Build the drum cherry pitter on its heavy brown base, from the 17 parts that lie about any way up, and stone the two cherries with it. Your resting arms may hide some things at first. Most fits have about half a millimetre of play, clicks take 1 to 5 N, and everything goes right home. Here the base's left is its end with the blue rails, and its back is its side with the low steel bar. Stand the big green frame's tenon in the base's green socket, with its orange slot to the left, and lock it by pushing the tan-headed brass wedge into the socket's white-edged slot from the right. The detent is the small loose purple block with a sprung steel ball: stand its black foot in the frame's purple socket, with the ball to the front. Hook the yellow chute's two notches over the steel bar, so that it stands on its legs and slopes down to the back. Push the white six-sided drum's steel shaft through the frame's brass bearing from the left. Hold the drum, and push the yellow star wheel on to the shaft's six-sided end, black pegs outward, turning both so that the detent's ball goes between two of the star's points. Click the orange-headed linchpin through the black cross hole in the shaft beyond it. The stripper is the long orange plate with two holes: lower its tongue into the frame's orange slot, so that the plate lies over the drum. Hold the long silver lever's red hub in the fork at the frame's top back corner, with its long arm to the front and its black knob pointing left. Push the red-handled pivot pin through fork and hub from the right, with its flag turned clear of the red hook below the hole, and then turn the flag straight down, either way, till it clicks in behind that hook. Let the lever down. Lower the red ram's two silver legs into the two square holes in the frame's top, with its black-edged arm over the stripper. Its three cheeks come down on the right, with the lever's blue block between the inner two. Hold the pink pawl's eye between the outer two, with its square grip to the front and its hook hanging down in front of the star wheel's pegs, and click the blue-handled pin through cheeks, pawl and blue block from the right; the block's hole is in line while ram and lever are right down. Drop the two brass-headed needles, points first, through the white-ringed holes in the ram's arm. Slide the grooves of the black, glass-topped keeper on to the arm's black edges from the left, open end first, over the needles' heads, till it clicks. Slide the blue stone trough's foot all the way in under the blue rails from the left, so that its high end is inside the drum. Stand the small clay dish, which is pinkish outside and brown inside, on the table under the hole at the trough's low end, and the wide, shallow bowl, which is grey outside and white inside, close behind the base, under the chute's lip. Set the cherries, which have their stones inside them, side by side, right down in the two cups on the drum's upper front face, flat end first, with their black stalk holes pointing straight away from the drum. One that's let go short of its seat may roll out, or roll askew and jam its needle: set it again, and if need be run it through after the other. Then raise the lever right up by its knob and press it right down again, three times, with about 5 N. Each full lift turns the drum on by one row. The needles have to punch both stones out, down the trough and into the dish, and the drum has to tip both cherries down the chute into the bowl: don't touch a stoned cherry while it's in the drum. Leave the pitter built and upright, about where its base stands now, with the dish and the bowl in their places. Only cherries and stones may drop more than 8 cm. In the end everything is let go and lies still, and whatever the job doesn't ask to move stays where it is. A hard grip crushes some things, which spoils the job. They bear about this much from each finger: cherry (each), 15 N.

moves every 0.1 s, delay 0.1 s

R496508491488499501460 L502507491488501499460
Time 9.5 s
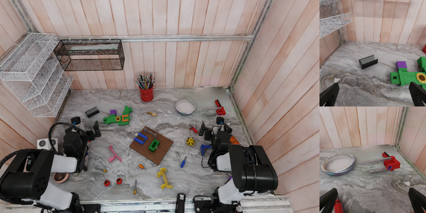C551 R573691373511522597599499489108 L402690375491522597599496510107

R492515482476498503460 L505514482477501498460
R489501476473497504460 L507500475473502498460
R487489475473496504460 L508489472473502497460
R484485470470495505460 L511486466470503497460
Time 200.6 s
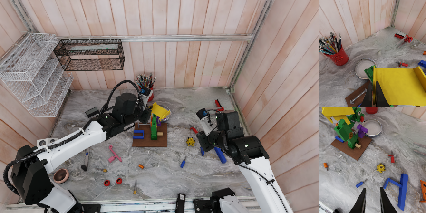C551 R543657339467575557586499552019 L489656376555547569579498439003

L502494502502500498497
L502494502502500498497
L502494502502500498497
L502494502502500498497
L502494502502500498497
L502494502502500498497
L502495502
L502497502
L501498501
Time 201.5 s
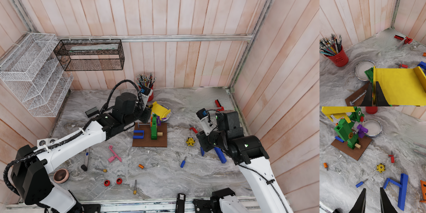C551 R543657339467575557586499552019 L489654376556545570579498439003

hold
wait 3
L488509495497498502497
L476518489494494504497
L455525482490490506497
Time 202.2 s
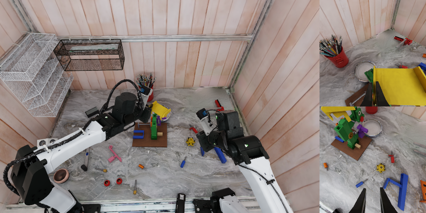C551 R543657339467575557586499552019 L488654375555544571580498440003

L440530478487486507497
L428523486487480507497
L420514497487475507497
L426515519488470507497
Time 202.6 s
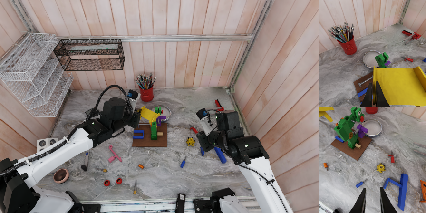C551 R543657339467575557586499552019 L471655370543550575588495453003

L433521535488467507497
L460536543490469506497
L482553544492473505497
L500567532492479506497
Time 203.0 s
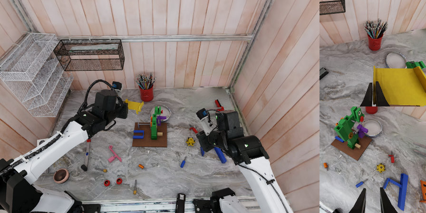C551 R543657339467575557586499552019 L456659382517557581598496482003

L509567524494483505497
L514555516497487503497
L513548513499489502497
L511543510499491502497
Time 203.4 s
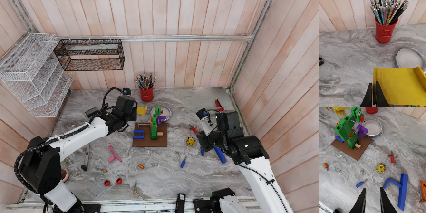C551 R543657339467575557586499552019 L462678388505562578600499494003

L509543507499492503497
L506541504498495504497
L502540501498496504497
L497535499497497504497
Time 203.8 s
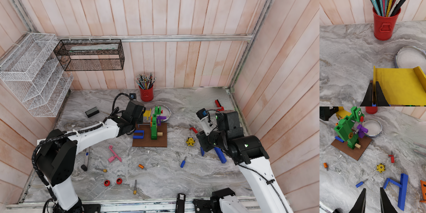C551 R543657339467575557586499552019 L466687390502562579600500498003

L493535496496498505497
L492531495495498505497
L492528495495499505497
L492524495495499505497
